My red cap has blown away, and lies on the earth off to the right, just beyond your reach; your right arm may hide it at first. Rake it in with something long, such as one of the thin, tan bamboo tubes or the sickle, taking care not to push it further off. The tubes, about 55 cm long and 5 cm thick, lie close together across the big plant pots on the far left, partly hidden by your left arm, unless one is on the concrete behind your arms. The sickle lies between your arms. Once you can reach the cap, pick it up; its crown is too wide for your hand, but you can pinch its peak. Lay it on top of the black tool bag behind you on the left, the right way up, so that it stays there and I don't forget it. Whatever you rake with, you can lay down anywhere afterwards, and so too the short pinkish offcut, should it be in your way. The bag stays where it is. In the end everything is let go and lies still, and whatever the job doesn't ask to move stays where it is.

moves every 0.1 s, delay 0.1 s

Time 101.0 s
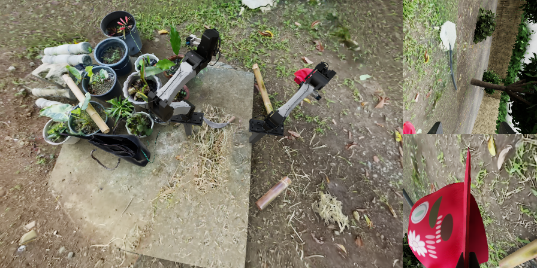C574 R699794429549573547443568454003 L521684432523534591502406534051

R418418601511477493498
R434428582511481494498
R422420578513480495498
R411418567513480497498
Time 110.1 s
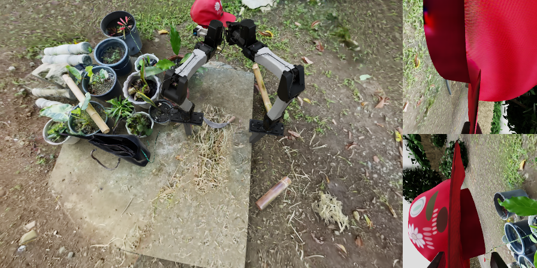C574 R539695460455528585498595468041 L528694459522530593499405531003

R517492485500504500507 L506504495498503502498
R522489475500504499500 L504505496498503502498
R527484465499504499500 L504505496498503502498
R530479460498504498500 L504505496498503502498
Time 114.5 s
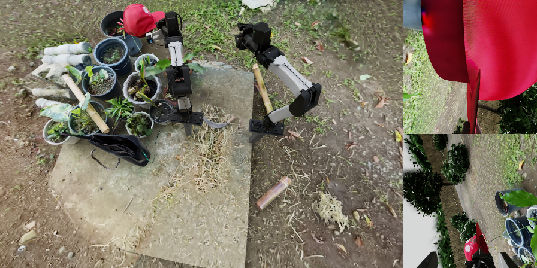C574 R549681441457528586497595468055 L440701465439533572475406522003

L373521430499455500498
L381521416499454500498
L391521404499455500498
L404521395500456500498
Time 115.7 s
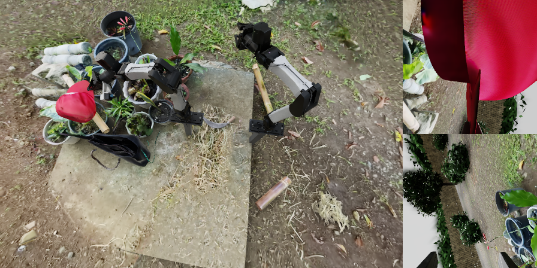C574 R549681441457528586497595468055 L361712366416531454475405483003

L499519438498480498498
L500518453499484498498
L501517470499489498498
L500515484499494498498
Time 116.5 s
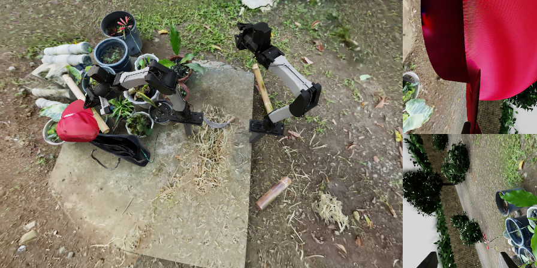C574 R549681441457528586497595468055 L361713344428528437481404478003

L500517496499498496498
L500516496499498496498
L501512497500498497498
L502507498
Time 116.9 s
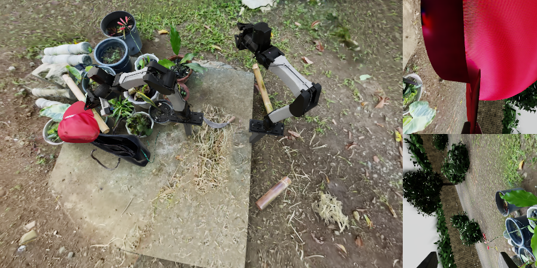C574 R549681441457528586497595468055 L361716344429530436479405478003

L502504499
L502504500
L502504500
L501504500
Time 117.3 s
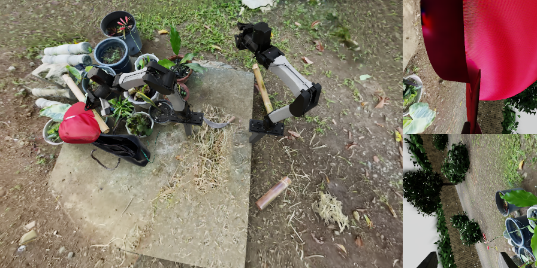C574 R549681441457528586497595468055 L361716343430530435480405478003

L501503500
L501503500
L500502501
hold
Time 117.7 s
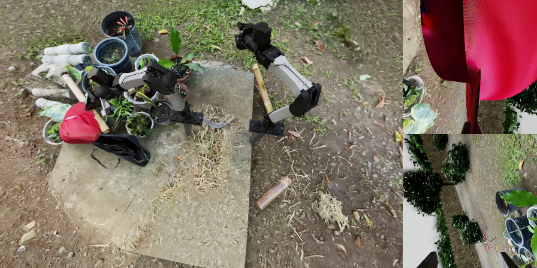C574 R549681441457528586497595468055 L361717343431530435479405478003

hold
hold
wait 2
L501512500
L502525499
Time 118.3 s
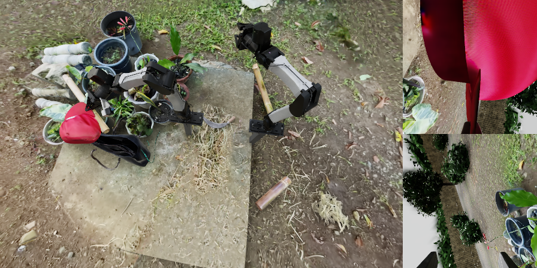C574 R549681441457528586497595468055 L361717343431531435478405478003

L502538499
L501543499
L500538500500501503498
L499533499501500506498
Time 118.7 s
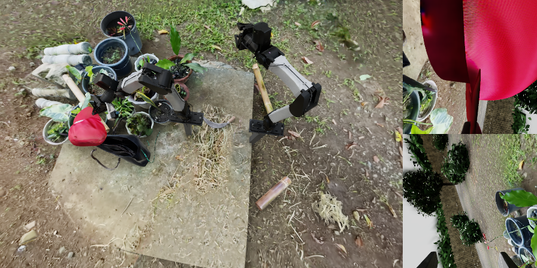C574 R549681441457528586497595468055 L363732343432534435473406479003

L497531500501501507498
L496532500501501507498
L497533500501501506498
L496533500501500506498
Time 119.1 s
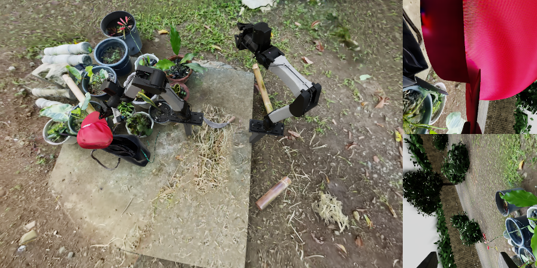C574 R549681441457528586497595468055 L364746343432534435473406479003

L496533500501500507498
L496534500501500507498
L497534500501500506498
L496530500501501506498
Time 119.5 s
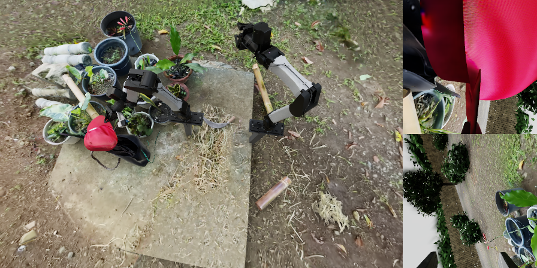C574 R549681441457528586497595468055 L364761343433534435473406479003

L496526500501500507498
L496522500501500507498
L496518500501500506498
L495512500501500506498
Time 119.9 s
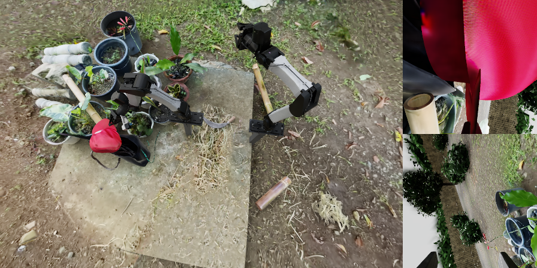C574 R549681441457528586497595468055 L365772343432534435473406479003

L494506500501500506498
L493503500501500506498
L493501501501501505498
L494503501501501504498
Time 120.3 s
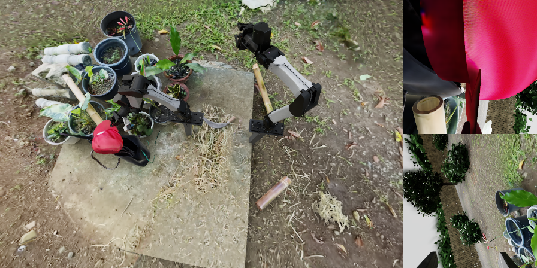C574 R549681441457528586497595468055 L365778342432532434476405479003

L495505501
L495508501
L496508501
L496510501
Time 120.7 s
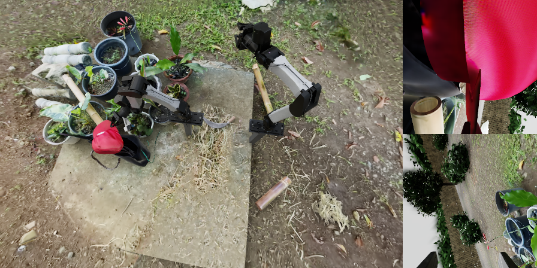C574 R549681441457528586497595468055 L364778342432530434479405478003

L497511502
L497510502500503498498
L498510502500503497498
L498509502500503497498
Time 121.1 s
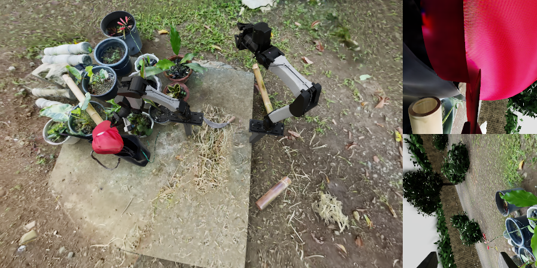C574 R549681441457528586497595468055 L364779342431528433482404478003

L498509502500503497498
L498509502500503497498
L498509502500503497498
L499508502501503497498
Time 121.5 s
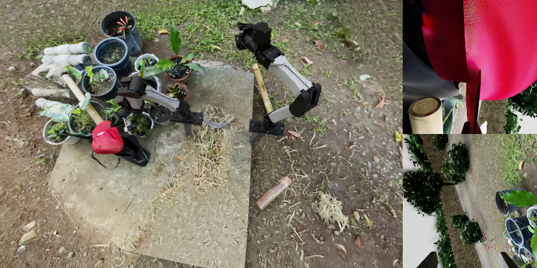C574 R549681441457528586497595468055 L364779342431528433482404479003

L500507502501503497498
L500507502501502497498
L500506502501502497498
L500506502501502497498
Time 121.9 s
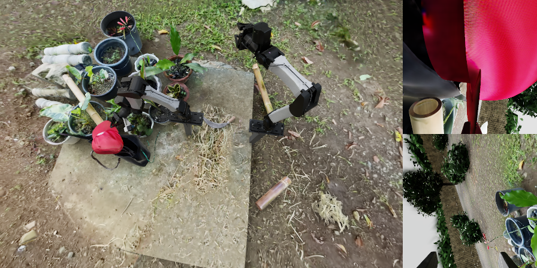C574 R549681441457528586497595468055 L364780342431528433481404479003

L500505502501502498498
L500504502
L500503502
L500503502
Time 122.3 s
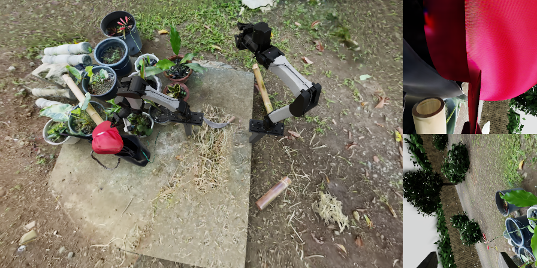C574 R549681441457528586497595468055 L364780342431529434480404479003

L500502501
L500502501
L500502501500501499514
L500502501500501499507
L501500500500499500512
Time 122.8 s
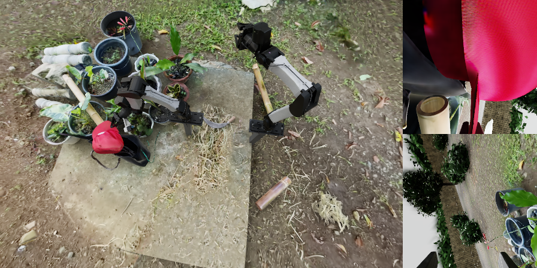C574 R549681441457528586497595468055 L363783343430532436476405478009

L501491496499496504506
L500489496498495506517
L500490496498495506513
L500492496498495506521
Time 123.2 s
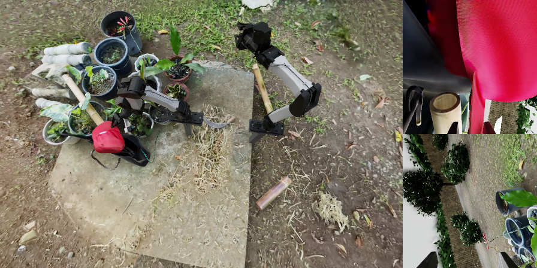C574 R549681441457528586497595468055 L364785344430535438473406478023

L500491496498495506515
L503487500498496506508
L506482504497496506500
L513479509496496505500
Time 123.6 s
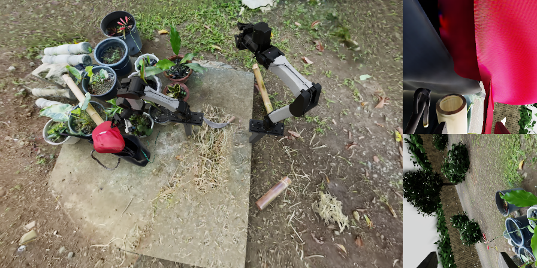C574 R549681441457528586497595468055 L365787344430536438471407478043

L519475515495496504500
L520463519494497504500
L519451519493497505500
L517436516491497504500
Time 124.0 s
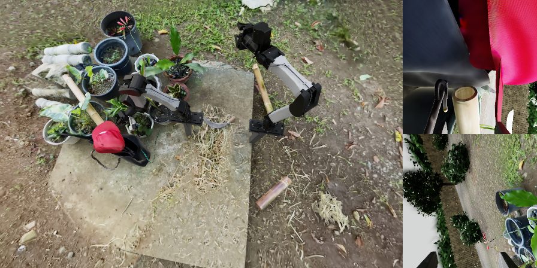C574 R549681441457528586497595468055 L372787349430537439466408483043

L518430514490497502500
L518433510489497500500
L517441507489497498500
L514462501490496498500
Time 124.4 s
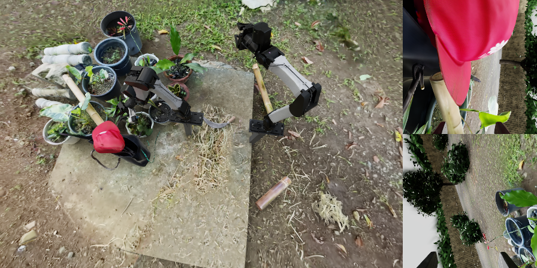C574 R549681441457528586497595468055 L375770356428534439466407488043

L512479496492495498500
L509487494494495499500
L507487495495495501500
L504484496496496503500
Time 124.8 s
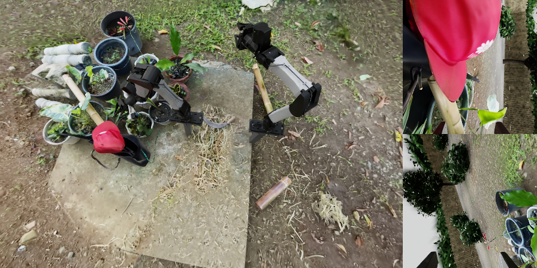C574 R549681441457528586497595468055 L378766357430535438461408492043

L503482496496496505500
L502483497497496505500
L501485498498497504500
L499489499499498504500
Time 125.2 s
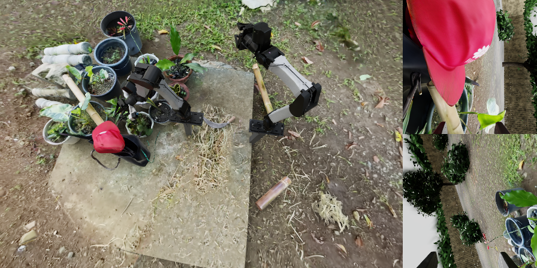C574 R549681441457528586497595468055 L379765356431533436462408494043

L499494500
hold
hold
hold
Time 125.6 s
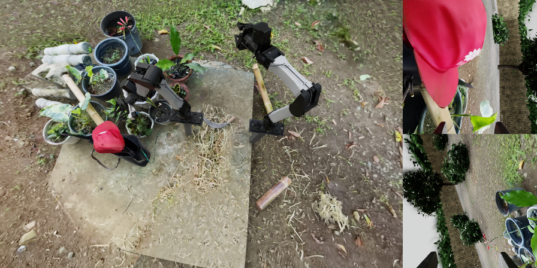C574 R549681441457528586497595468055 L379762355431529434465406495043

L499502501
L500502501
L500502501
L500502500
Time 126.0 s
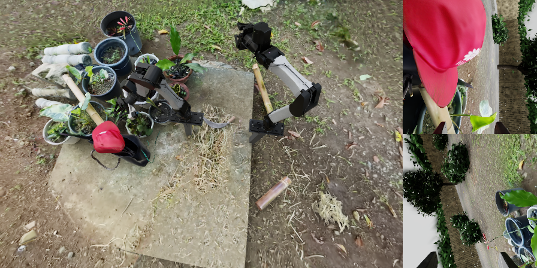C574 R549681441457528586497595468055 L379761355431529434466406495043

L500502500
L500502500
L500502500
L500502500
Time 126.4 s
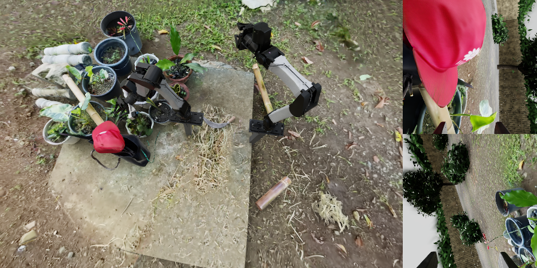C574 R549681441457528586497595468055 L379761356431529434466406495043

L500502500
hold
hold
hold
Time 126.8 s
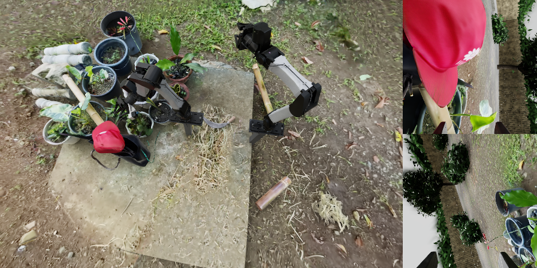C574 R549681441457528586497595468055 L379761356431529434466406495043

done
